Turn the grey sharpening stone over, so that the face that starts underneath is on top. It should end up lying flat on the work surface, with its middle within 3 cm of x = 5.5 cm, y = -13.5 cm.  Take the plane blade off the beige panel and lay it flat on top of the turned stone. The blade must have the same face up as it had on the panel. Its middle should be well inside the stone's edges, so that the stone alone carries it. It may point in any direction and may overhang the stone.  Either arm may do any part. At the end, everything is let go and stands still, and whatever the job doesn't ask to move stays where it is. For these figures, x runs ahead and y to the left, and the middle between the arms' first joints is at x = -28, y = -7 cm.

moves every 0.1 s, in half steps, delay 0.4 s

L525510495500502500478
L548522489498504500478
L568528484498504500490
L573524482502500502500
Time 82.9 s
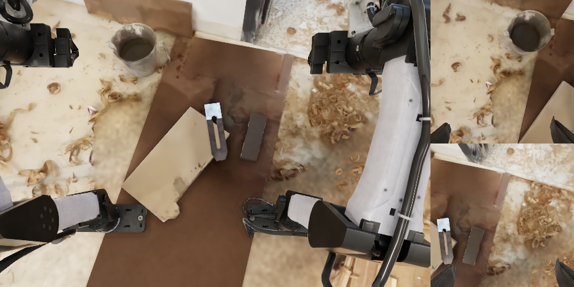C572 R559618332502588548600497501092 L422619336504586551600498496092

L573522480502498502500
L569526482
L566528484502494502500
L566528484500494502500
L548518487502492500500
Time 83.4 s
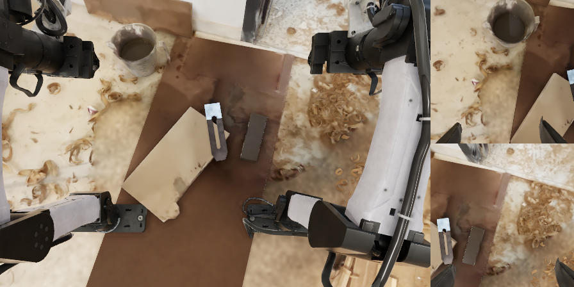C572 R559618332502588548600497501092 L435625334507588547599498489071

L548518489504492500500
L556524488504494500500
L566528486502496500500
L548520489502494500500
L549522494502494500500
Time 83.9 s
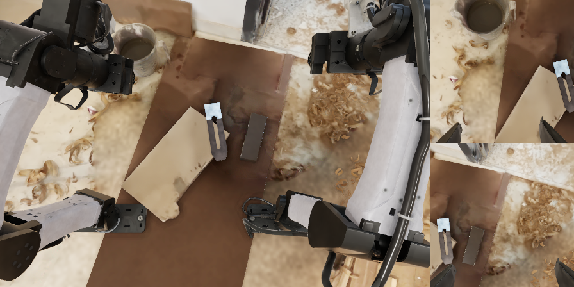C572 R559618332502588548600497501092 L450632330507589544599499486071

L559530495500494502500
L570538490498496502500
L551532494
L551530494500494500500
L559530493502496500500
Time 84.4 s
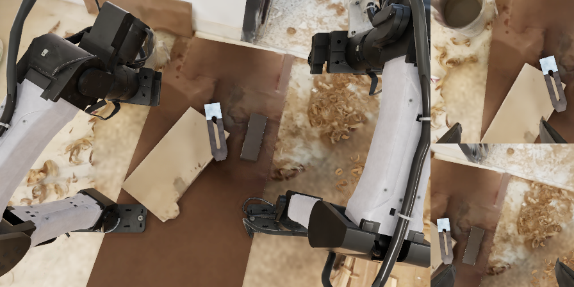C572 R559618332502588548600497501092 L465638327509589544598499483071

L572538490500500502500
L553532492
L553532494500496502500
L559534493500498502500
L572540490
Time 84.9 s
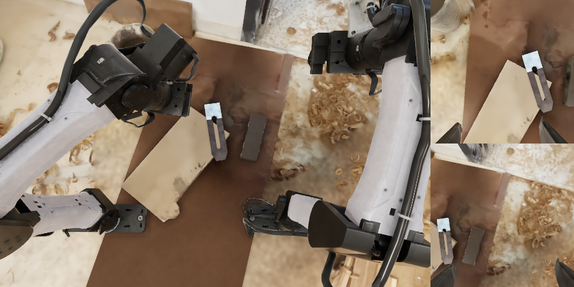C572 R559618332502588548600497501092 L477644325509590542598499481071

L557530495
L559524497502498498500
L567522498504500496500
L579526495502502498500
L567516498
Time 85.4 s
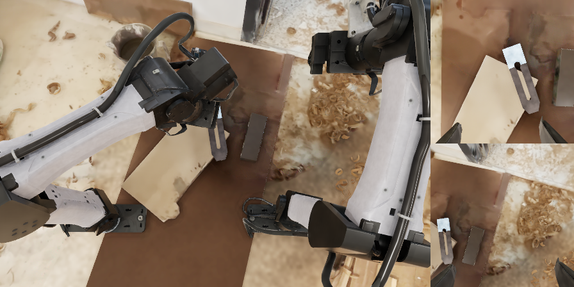C572 R559618332502588548600497501092 L491653321507592538598501478071

L568514502505500495500
L574516503505500493500
L585524500505502495500
L566518500
L568520502502502496500
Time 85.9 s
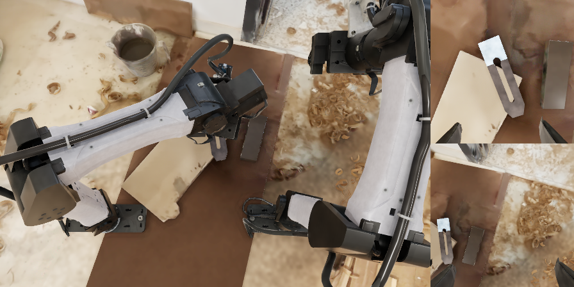C572 R559618332502588548600497501092 L503661319506593536597503476071

L572522504503502494500
L576528503503502494500
L565528497
L554522502503502494500
L547514508503502492500
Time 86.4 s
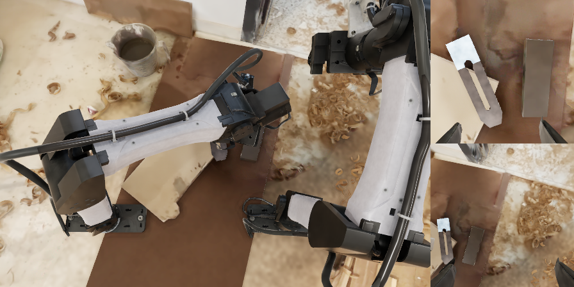C572 R559618332502588548600497501092 L514668318507594535596503474071

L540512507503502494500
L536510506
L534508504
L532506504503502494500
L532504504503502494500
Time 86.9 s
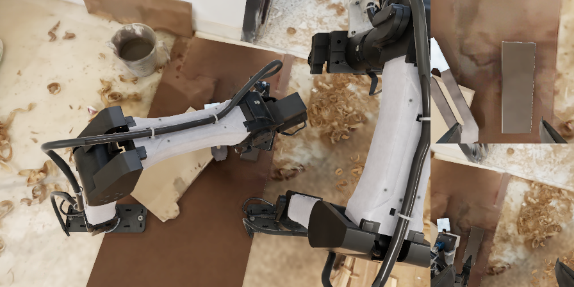C572 R559618332502588548600497501092 L523676318507594534596503472071

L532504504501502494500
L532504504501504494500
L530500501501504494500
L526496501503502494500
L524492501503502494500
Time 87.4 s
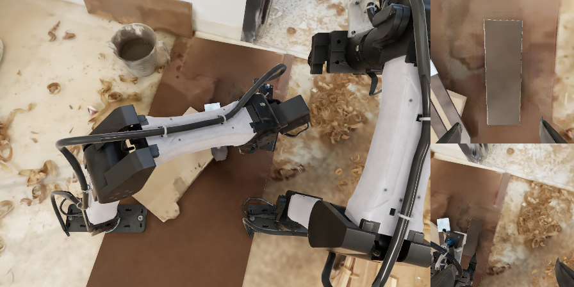C572 R559618332502588548600497501092 L525679319507594534596503472071

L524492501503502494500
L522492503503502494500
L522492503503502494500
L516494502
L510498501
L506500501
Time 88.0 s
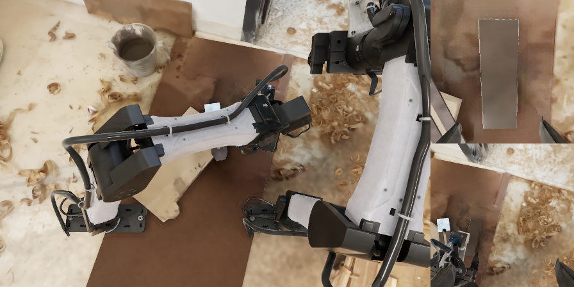C572 R559618332502588548600497501092 L527680319508594534596502471071

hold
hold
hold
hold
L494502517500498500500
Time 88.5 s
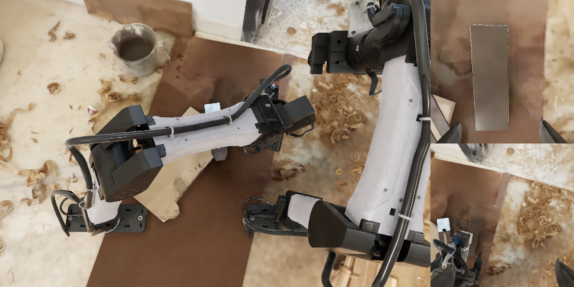C572 R559618332502588548600497501092 L529680319510593534596501471071

L488502533500496500500
L488518549
L489530563500494502500
L492548568
L498554566
L498552550
L496546536
L493532521
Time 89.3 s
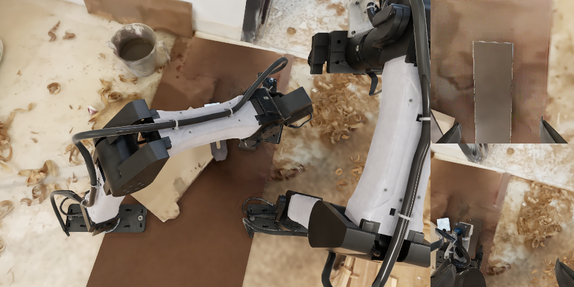C572 R559618332502588548600497501092 L529683325510593535596500474071

L492524515
L488516513
L487512511
L487510511
L487508511
